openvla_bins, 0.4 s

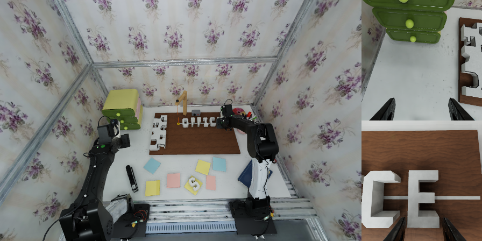R 287 28 1046, 1 12 99, 100 -2 -1, 46. L -323 102 809, -10 -8 99, 99 -13 9, 68. Camera 866, -2 -64 -77

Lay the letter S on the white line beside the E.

124 132 85 130 126 126 120 128 128 128 128 128 128 181
